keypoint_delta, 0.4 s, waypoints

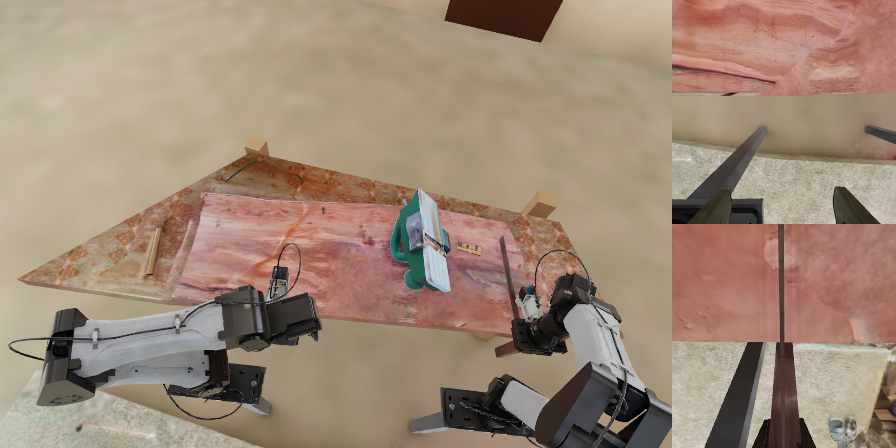R 455 832 197, 0 100 -2, 99 0 -10, 14. L -107 748 224, 3 93 36, 99 1 -11, 61. Camera 872, 2 84 54, 100 -2 0

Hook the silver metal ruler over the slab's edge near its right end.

R502519519513499498486499501 L500500500505500499496500500
